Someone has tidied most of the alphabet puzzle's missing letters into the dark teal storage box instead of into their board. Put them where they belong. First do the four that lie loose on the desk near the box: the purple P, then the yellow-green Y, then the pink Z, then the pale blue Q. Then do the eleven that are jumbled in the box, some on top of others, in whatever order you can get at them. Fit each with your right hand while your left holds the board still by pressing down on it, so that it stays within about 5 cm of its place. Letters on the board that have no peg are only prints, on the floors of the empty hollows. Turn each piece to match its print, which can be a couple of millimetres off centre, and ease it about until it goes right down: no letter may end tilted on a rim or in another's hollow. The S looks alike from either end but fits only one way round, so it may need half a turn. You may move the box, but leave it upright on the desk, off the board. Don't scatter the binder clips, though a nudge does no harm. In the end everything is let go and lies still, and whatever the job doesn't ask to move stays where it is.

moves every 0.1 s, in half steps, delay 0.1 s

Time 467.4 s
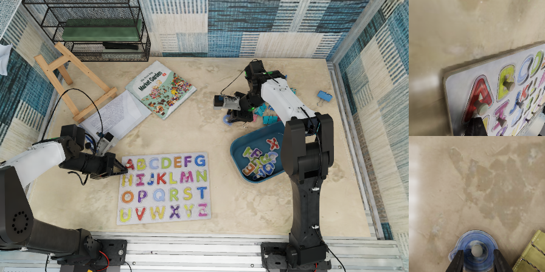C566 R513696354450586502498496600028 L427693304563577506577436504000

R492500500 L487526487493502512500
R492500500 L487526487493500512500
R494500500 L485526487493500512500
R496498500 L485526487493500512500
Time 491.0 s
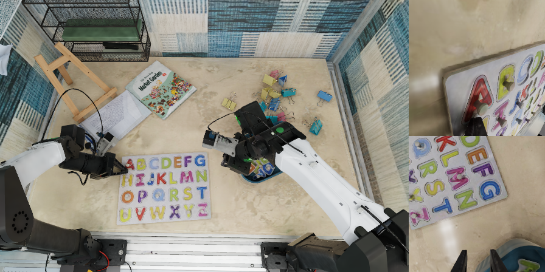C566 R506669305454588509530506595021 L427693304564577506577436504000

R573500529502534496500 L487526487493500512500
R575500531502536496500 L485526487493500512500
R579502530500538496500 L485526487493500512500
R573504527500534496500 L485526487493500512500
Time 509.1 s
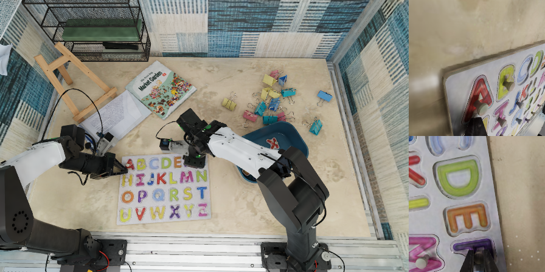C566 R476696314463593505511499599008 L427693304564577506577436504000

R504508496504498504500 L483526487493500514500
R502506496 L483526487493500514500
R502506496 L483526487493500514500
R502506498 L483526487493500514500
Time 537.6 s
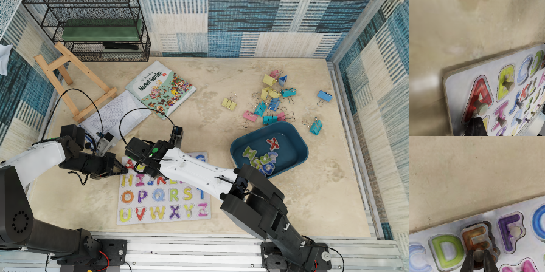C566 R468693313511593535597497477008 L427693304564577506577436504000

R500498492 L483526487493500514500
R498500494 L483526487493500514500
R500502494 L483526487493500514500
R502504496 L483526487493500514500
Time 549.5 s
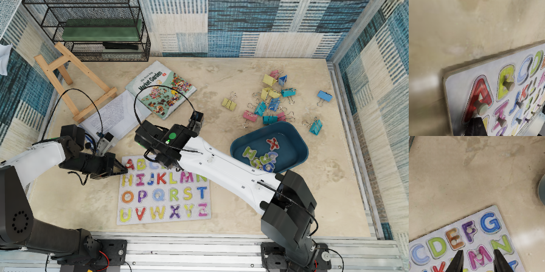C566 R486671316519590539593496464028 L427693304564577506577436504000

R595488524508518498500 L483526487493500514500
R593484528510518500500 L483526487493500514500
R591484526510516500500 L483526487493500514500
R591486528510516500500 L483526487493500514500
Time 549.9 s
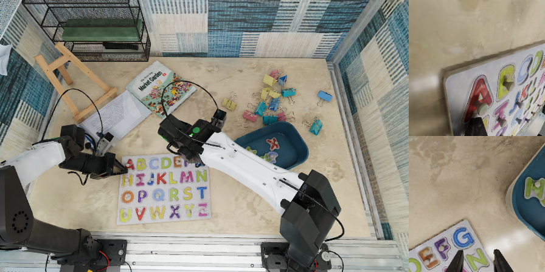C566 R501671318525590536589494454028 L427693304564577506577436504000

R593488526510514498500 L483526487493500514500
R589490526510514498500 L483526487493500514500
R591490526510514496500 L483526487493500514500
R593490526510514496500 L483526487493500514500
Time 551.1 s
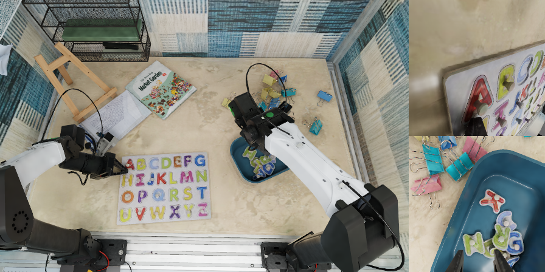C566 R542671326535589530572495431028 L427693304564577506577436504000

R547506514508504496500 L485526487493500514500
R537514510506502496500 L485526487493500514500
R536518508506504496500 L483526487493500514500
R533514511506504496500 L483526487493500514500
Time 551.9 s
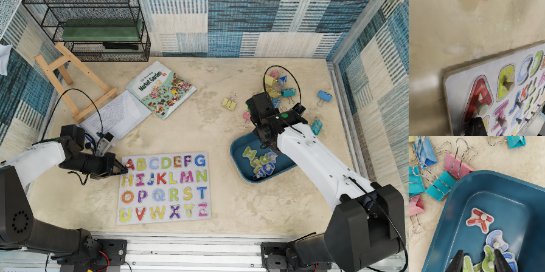C566 R551676328538588529568496426028 L427693304564577506577436504000

R526514505504502496500 L483526487493500514500
R522512505504502494500 L483526487493500514500
R516508505504500496500 L483526487493500514500
R512504505 L483526487493500514500
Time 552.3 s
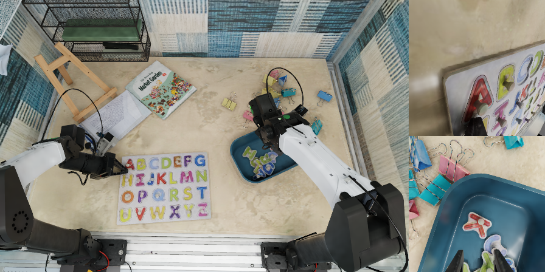C566 R553677328538588530566496425028 L427693304564577506577436504000

R514504501 L483526487493500514500
R514504501 L483526487493500514500
R514504499 L483526487493500514500
R512502501 L483526487493500514500
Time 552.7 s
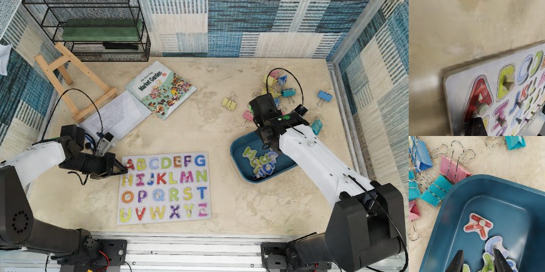C566 R554678328538588530567497425028 L427693304564577506577436504000

R508498502 L483526487493500514500
R506496502 L483526487493500514500
R504496500 L483526487493500514500
L485526487493500514500
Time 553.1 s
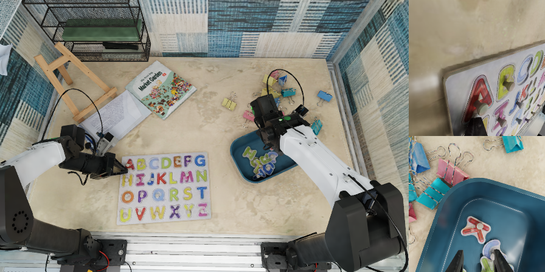C566 R555678328539587530567496426028 L427693304564577506577436504000

L483526487493500514500
L483526487493500514500
L483526487493500514500
L483526487493500514500
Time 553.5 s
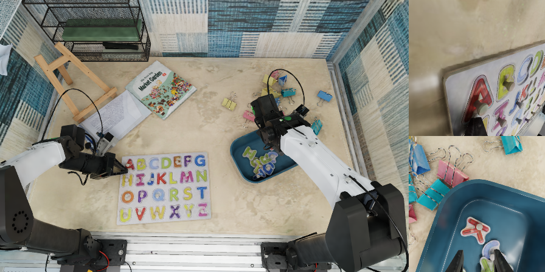C566 R555678328540587531567496426028 L427693304564577506577436504000

L483526487493500514500
L483526487493500514500
R504526504500502498500 L485526487493500514500
R510548508 L483526487493500514500
R510546508 L483526487493500514500
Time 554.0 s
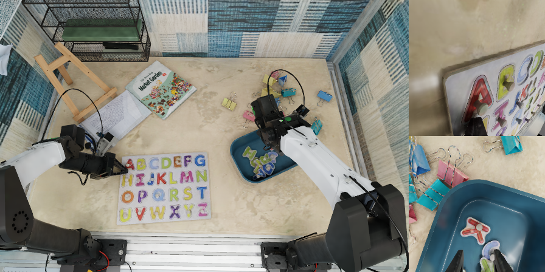C566 R555679328540586531567496425028 L427693304564577506577436504000

R509552514 L483526487493500514500
R505552518 L483526487493500514500
R507554516 L483526487493500514500
R505546514 L483526487493500514500
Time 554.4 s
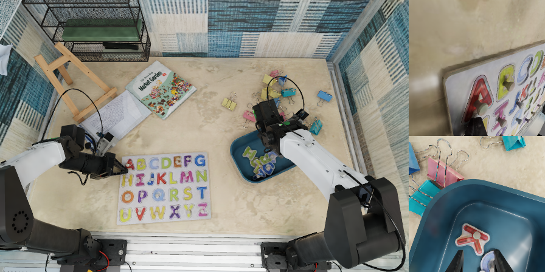C566 R557685329540586531566496425028 L427693304564577506577436504000

R503540514 L483526487493500514500
R499536512 L483526487493500514500
R500538508 L483526487493500514500
R500536506 L483526487493500514500
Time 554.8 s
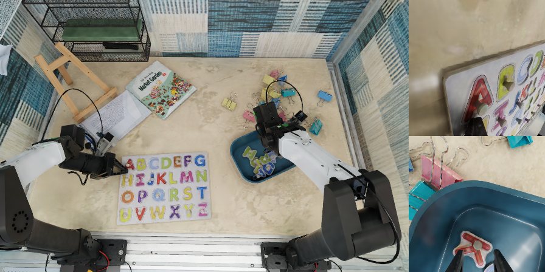C566 R558689330541586532566497425028 L427693304564577506577436504000

R500532506 L483526487493500514500
R500532504 L485526487493500514500
R500534504 L485526487493500514500
R500532502 L483526487493500514500
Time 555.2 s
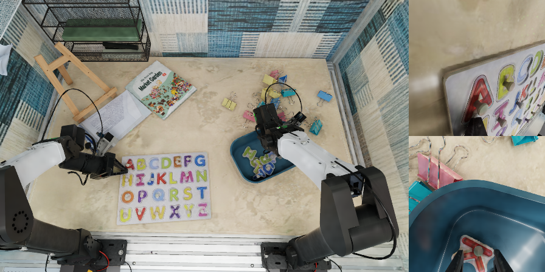C566 R559692331541586532566497425028 L427693304564577506577436504000

R498528502 L483526487493500514500
R496522500 L483526487493500514500
R496520500 L483526487493500514500
R498520498 L483526487493500514500
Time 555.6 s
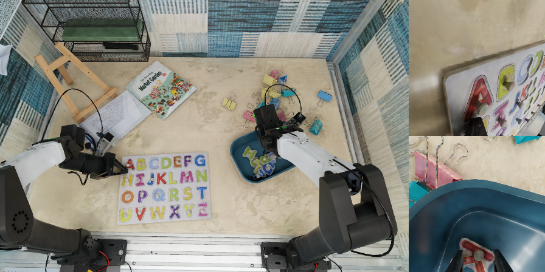C566 R559693331541585533566497425028 L427693304564577506577436504000

R498520498 L483526487493500514500
R498518498 L483526487493500514500
R498510498 L483526487493500514500
R498504500 L483526487493500514500
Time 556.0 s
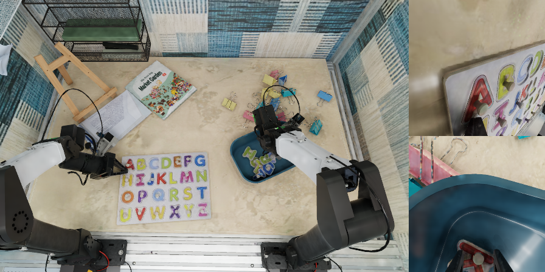C566 R559695331541586531566496425028 L427693304564577506577436504000

L483526487493500514500
L483526487493500514500
L483526487493500514500
L483526487493500514500
L483526487493500514500
R498500500500500500494 L483526487493500514500
R498500500500500500494 L483526487493500514500
R498500500500500500488 L483526487493500514500
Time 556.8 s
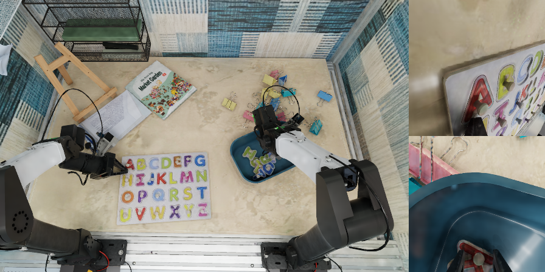C566 R559695331541586531566496425025 L427693304564577506577436504000

R498500500500500498488 L485526487493500514500
R498500500500500498490 L485526487493500514500
R498500500500500500493 L483526487493500514500
R502498500500500500494 L483526487493500514500
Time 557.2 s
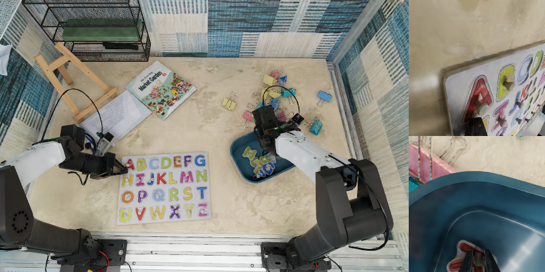C566 R559696331541586531566495425009 L427693304564577506577436504000

R502498500500500500495 L483526487493500514500
R500498500500500500495 L483526487493500514500
R498498500500500500495 L483526487493500514500
R498488500500500500504 L483526487493500514500
R498478498 L483526487493500514500
R494448496 L483526487493500514500
R492418494 L483526487493500514500
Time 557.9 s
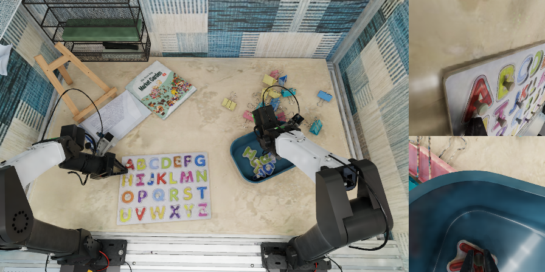C566 R559695330541586529566494425008 L427693304564577506577436504000

R486392495 L483526487493500514500
R486380493506502502500 L483526487493500514500
R493416488 L483526487493500514500
R501454484 L483526487493500514500
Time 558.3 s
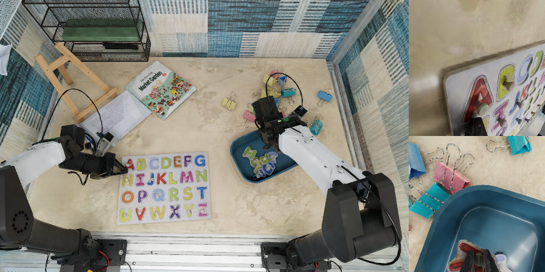C566 R556682331540586532567497426008 L427693304564577506577436504000

R505482484 L483526487493500514500
R504486490 L483526487493500514500
R502484496 L485526487493500514500
R500484502 L483526487493500514500
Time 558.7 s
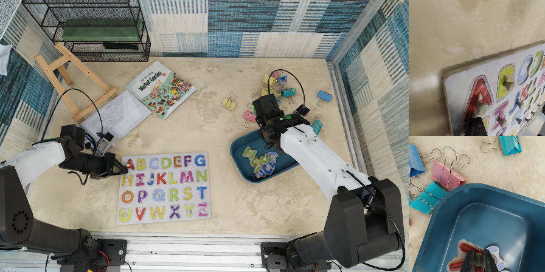C566 R557680329541587529566494425008 L427693304564577506577436504000

R500484504506502500500 L483526487493500514500
R500484506506500500500 L483526487493500514500
R500490506 L483526487493500514500
R502496504 L483526487493500514500
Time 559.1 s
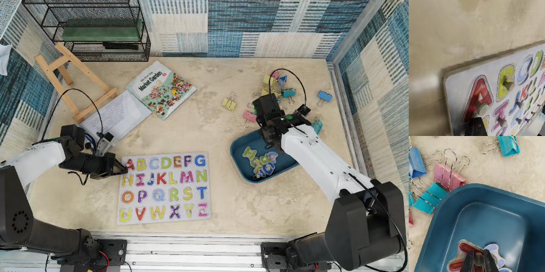C566 R557678329541586530566495425008 L427693304564577506577436504000

L483526487493500514500
L483526487493500514500
L483526487493500514500
R490484498500484500500 L483526487493500514500
R480466495500470500500 L485526487493500514500
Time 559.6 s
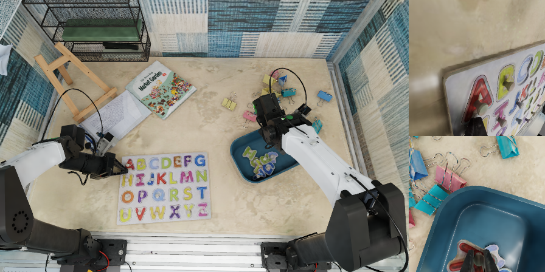C566 R557678329541586531566495425008 L427693304564577506577436504000

R461460488498456500500 L485526487493500514500
R445466482496448502500 L483526487493500514500
R433486477490442502500 L483526487493500514500
R429502471486440501500 L483526487493500514500
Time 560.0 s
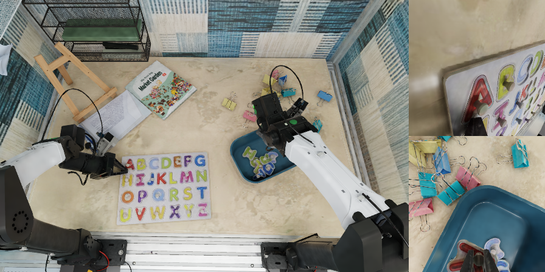C566 R551669329535584541578497438008 L427693304564577506577436504000

R427512469486440501500 L483526487493500514500
R426516467486440501500 L483526487493500514500
R425516471488440503500 L483526487493500514500
R423516473490440504500 L483526487493500514500
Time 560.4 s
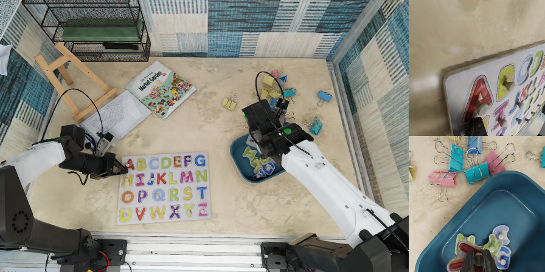C566 R541668325524586546593494463008 L427693304564577506577436504000

R423516475492440504500 L483526487493500514500
R421514476492438504500 L483526487493500514500
R419514478494438504500 L483526487493500514500
R419514478494438504500 L483526487493500514500
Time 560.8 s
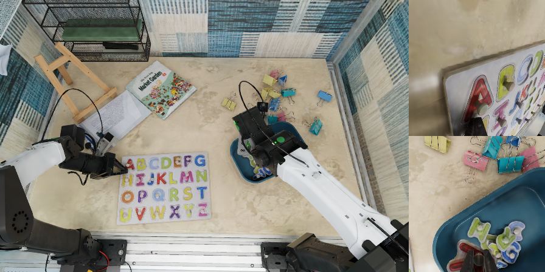C566 R530668322512587548599492490008 L427693304564577506577436504000

R419514476494438504500 L483526487493500514500
R419512476492438504500 L483526487493500514500
R417512476492438504500 L483526487493500514500
R415512478494438504500 L483526487493500514500
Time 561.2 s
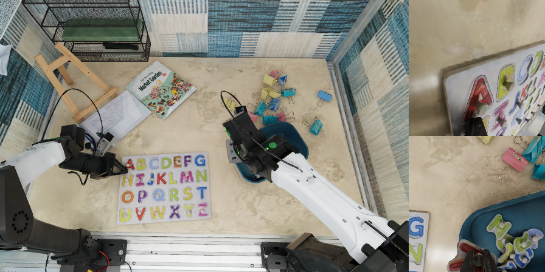C566 R519669319499588548598492518008 L427693304564577506577436504000

R411510480494438504500 L485526487493500514500
R409510482494438504500 L485526487493500514500
R407508484494438504500 L483526487493500514500
R409508482494438504500 L483526487493500514500
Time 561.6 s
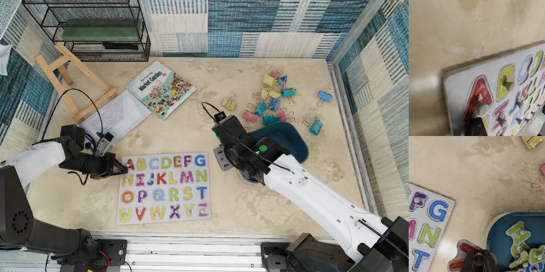C566 R508669315487589544589491544008 L427693304564577506577436504000

R409508480494436504500 L483526487493500514500
R411510478494436504500 L483526487493500514500
R411510476492436504500 L483526487493500514500
R411510476492436504500 L483526487493500514500
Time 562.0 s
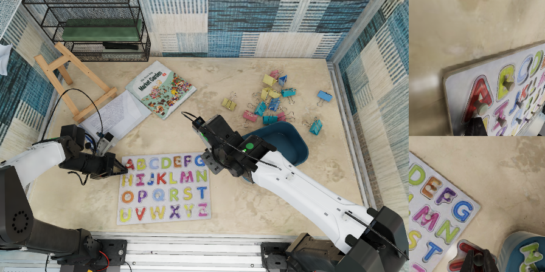C566 R496669312476589538573490567008 L427693304564577506577436504000

R411512474492436504500 L483526487493500514500
R414514468492436502500 L483526487493500514500
R416516464490436500500 L483526487493500514500
R418516464490434500500 L483526487493500514500
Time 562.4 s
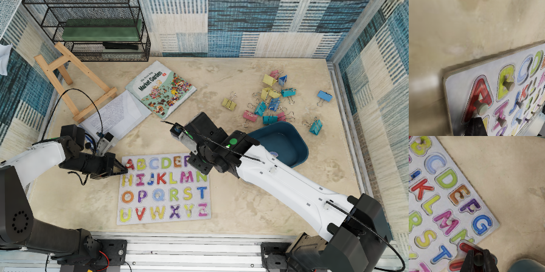C566 R484668310467589530552490585008 L427693304564577506577436504000

R418516464490434500500 L483526487493500514500
R420518462490436498500 L483526487493500514500
R422524459488436499500 L483526487493500514500
R424530459488436499500 L483526487493500514500
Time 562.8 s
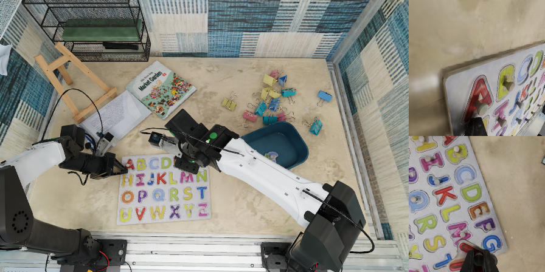C566 R472668307462590521526489596008 L427693304564577506577436504000

R430540459488436499500 L483526487493500514500
R432546457488434497500 L483526487493500514500
R438556457488434497500 L483526487493500514500
R442564459486434499500 L483526487493500514500
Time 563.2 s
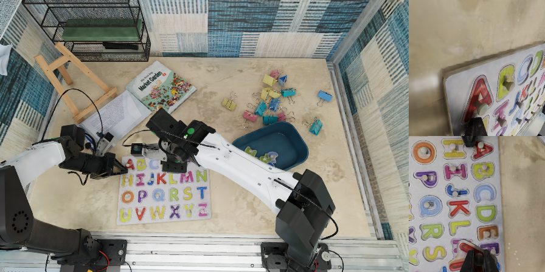C566 R461671304460591510498489599008 L427693304564577506577436504000

R456574462486436499500 L483526487493500514500
R464578466486438499500 L485526487493500514500
R476562467486452501500 L485526487493500514500
R483556469486460503500 L483526487493500514500
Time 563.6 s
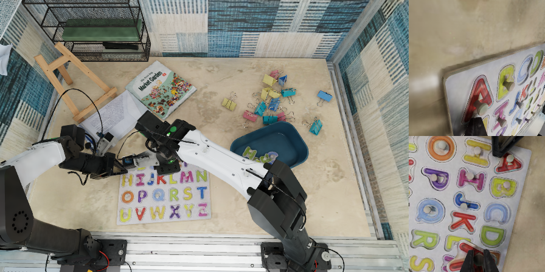C566 R455680302462593498471490595008 L427693304564577506577436504000

R489548470488468503500 L483526487493500514500
R487548473488472505500 L483526487493500514500
R487548475486476503500 L483526487493500514500
R489548474486478503500 L483526487493500514500
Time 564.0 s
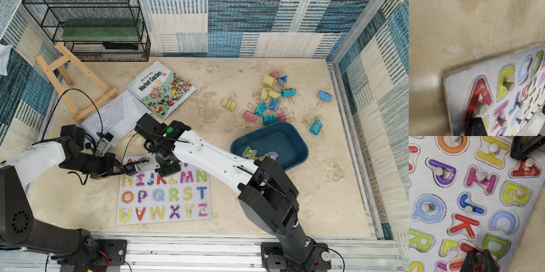C566 R455685301464593494459490590008 L427693304564577506577436504000

R489544476484482503500 L483526487493500514500
R489538476486484505500 L483526487493500514500
R489538478486488505500 L483526487493500514500
R489538480486490505500 L483526487493500514500
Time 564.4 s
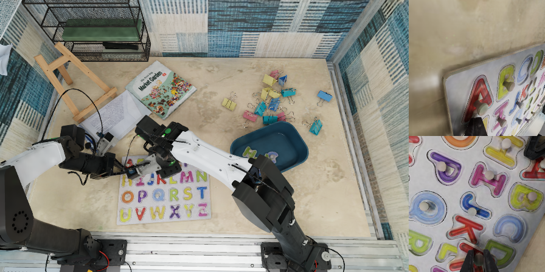C566 R455688301465593492453490588008 L427693304564577506577436504000

R491540478484492505500 L483526487493500514500
R493538476484494503500 L483526487493500514500
R495536476482494503500 L483526487493500514500
R497534474482494503500 L483526487493500514500
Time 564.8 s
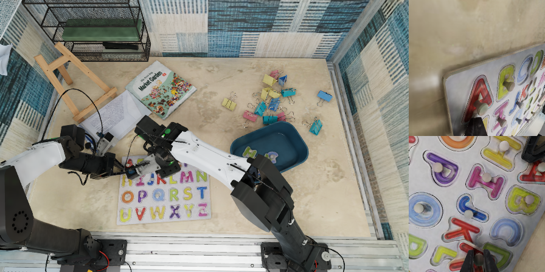C566 R454689301464593492452489587008 L427693304564577506577436504000

R497534474482494501500 L483526487493500514500
R499534474482494501500 L483526487493500514500
R501532478484496501500 L485526487493500514500
R501518482488496501500 L485526487493500514500
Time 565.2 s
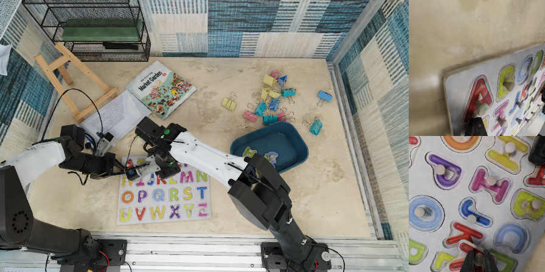C566 R453692300464593488451492587008 L427693304564577506577436504000

R498504490494498502500 L483526487493500514500
R496496496 L483526487493500514500
R498496500 L483526487493500514500
L483526487493500514500
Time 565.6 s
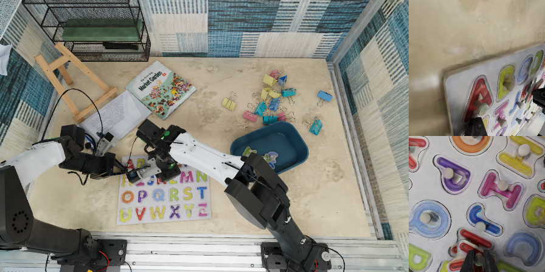C566 R453693298463592484450495586008 L427693304564577506577436504000

L483526487493500514500
L483526487493500514500
L483526487493500514500
L483526487493500514500
L483526487493500514500
R496500498502498502500 L483526487493500514500
R492502494502498504500 L483526487493500514500
R494502494 L483526487493500514500
R496500494 L483526487493500514500
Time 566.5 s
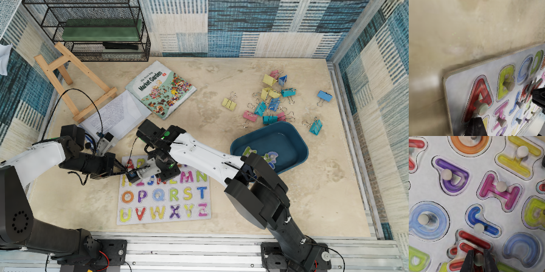C566 R453694298463591484450494586008 L427693304564577506577436504000

R494496494 L483526487493500514500
R494494494 L483526487493500514500
R496494494 L483526487493500514500
R498494494 L483526487493500514500
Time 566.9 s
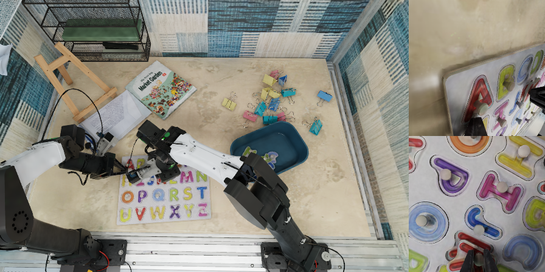C566 R452694298462591485449494586008 L427693304564577506577436504000

R498494494 L485526487493500514500
R498494496 L485526487493500514500
R498492498 L483526487493500514500
R500492500 L483526487493500514500
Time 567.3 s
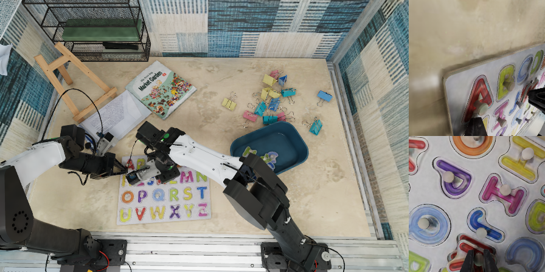C566 R452695297462591484449494586008 L427693304564577506577436504000

R500492502 L483526487493500514500
R500492502 L483526487493500514500
R498492502 L483526487493500514500
R498492502 L483526487493500514500
R498496500 L483526487493500514500
R498500500500498502500 L483526487493500514500
R498506500 L483526487493500514500
R498512500 L483526487493500514500
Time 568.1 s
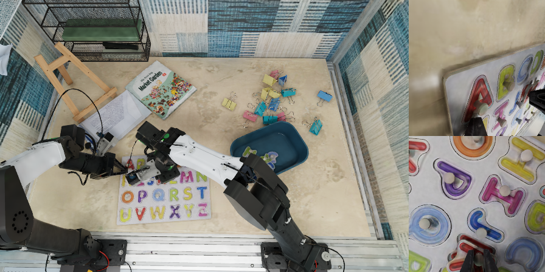C566 R452694297462591484449493586008 L427693304564577506577436504000

R500512500 L483526487493500514500
R500512500 L483526487493500514500
R502512500 L483526487493500514500
R502510500 L483526487493500514500
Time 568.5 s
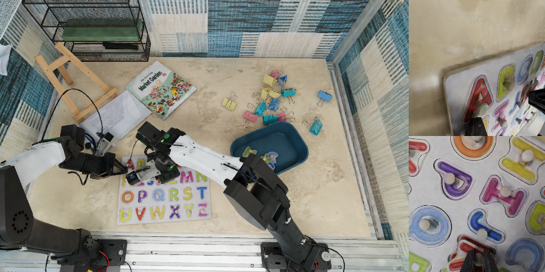C566 R452694297462591484449493586008 L427693304564577506577436504000

R502510498 L483526487493500514500
R502510500 L483526487493500514500
R502508500 L483526487493500514500
R500508500 L485526487493500514500
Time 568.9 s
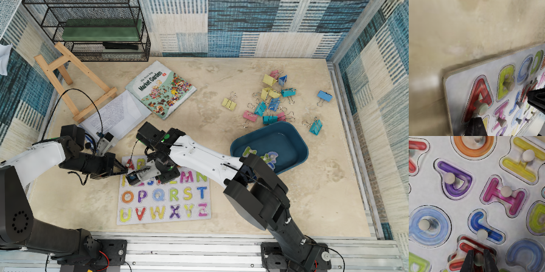C566 R452695297462591484449493585008 L427693304564577506577436504000

R502508500 L485526487493500514500
R502508500 L483526487493500514500
R502508500 L483526487493500514500
R502508500 L483526487493500514500
R502508500 L483526487493500514500
R502506498 L483526487493500514500
R500506498 L483526487493500514500
R500506498 L483526487493500514500
R500506500 L483526487493500514500
R496508496 L483526487493500514500
R492508492 L483526487493500514500
R492508490 L483526487493500514500
R492506490 L483526487493500514500
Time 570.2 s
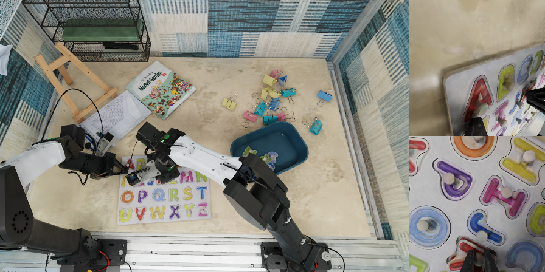C566 R452695297461591484448493585008 L427693304564577506577436504000

R494504490 L483526487493500514500
R496504492498500500500 L483526487493500514500
R496504494 L483526487493500514500
R496504494 L483526487493500514500
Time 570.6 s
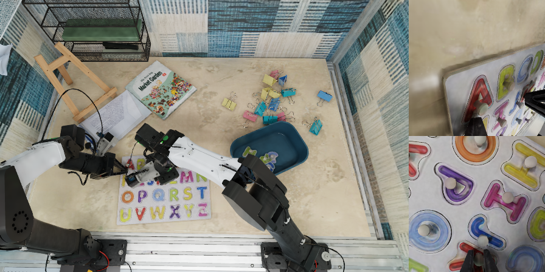C566 R451695296461591484447492585008 L427693304564577506577436504000

R498506494 L483526487493500514500
R498506494 L483526487493500514500
R498506494 L483526487493500514500
R498506494 L483526487493500514500
R498504494 L485526487493500514500
R498504494 L485526487493500514500
R498504494 L483526487493500514500
R498504496 L483526487493500514500
R498504496 L483526487493500514500
